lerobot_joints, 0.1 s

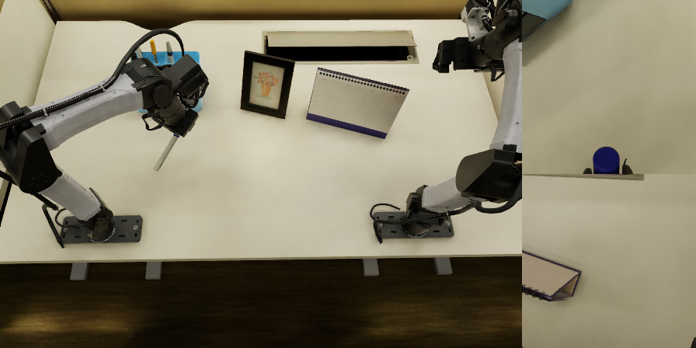R joints -12 78 99 -85 -5 -12, 277 -444 299, 46 -1 -89, 2 -100 2, 92. L joints -49 87 74 -67 -9 -15, 220 191 145, 25 -3 -97, -54 -84 -11, 15. Camera -303 12 972, 42 -2 -91, -2 -100 1
{"right_j1.pos": -12.3, "right_j2.pos": 78.0, "right_j3.pos": 98.7, "right_j4.pos": -84.5, "right_j5.pos": -5.0, "right_j6.pos": -12.3, "right_grip.pos": 100, "left_j1.pos": -49.5, "left_j2.pos": 87.0, "left_j3.pos": 74.2, "left_j4.pos": -66.7, "left_j5.pos": -9.5, "left_j6.pos": -14.7, "left_grip.pos": 16}

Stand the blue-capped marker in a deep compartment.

{"right_j1.pos": -12.3, "right_j2.pos": 78.0, "right_j3.pos": 98.7, "right_j4.pos": -84.5, "right_j5.pos": -5.0, "right_j6.pos": -12.3, "right_grip.pos": 100, "left_j1.pos": -42.7, "left_j2.pos": 79.1, "left_j3.pos": 72.9, "left_j4.pos": -62.2, "left_j5.pos": -15.7, "left_j6.pos": -12.0, "left_grip.pos": 12}
